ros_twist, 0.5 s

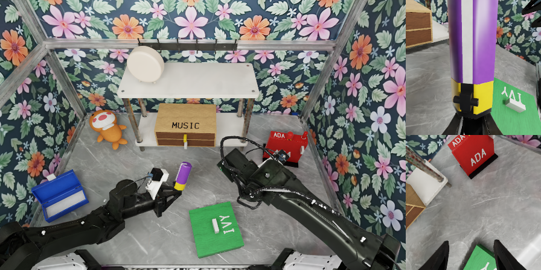R 244 -216 239, 61 -27 -74, -68 -66 -32, 54. L 234 39 150, 45 -85 -28, -81 -52 28, 21. Camera -130 -44 883, 64 -1 -76, 0 -100 1

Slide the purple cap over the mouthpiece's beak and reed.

right_twist: {linear: {x: 0.000, y: 0.001, z: 0.001}, angular: {x: 0.00, y: 0.00, z: 0.00}}
right_gripper: {position: 0.055}
left_twist: {linear: {x: 0.014, y: 0.192, z: 0.116}, angular: {x: 0.15, y: 0.46, z: 1.06}}
left_gripper: {position: 0.010}
